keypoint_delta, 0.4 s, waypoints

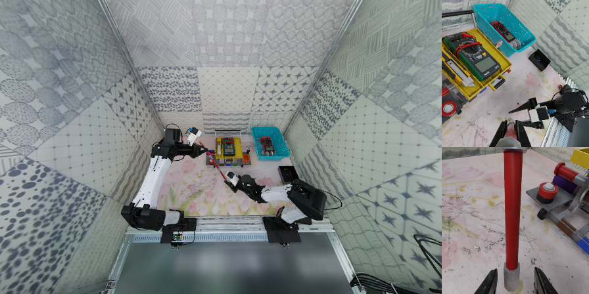R 43 793 359, -74 42 53, 55 -9 83, 35. L -89 540 422, 82 45 35, 55 -46 -69, 10. Camera 887, 0 77 63, 100 0 0

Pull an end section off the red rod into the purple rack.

R447401523495497495499497503 L500500500494505507506495493
